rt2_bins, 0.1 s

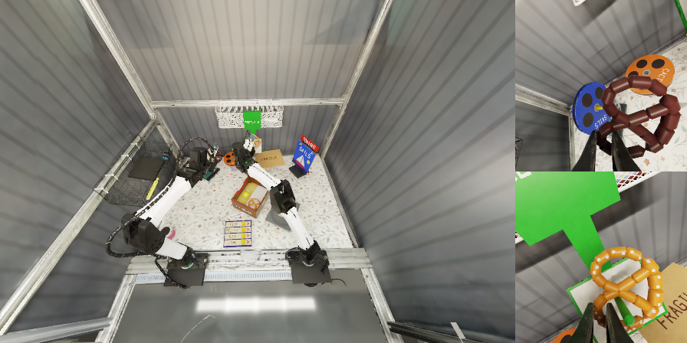R 593 -15 276, 96 -25 -15, -29 -88 -37, 13. L 453 202 308, 89 4 -45, -23 -81 -54, 14. Camera -135 -67 901, 63 1 -78, -2 -100 -2

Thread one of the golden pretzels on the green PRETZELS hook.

0 128 127 133 130 125 127 255 128 128 128 128 128 128 255
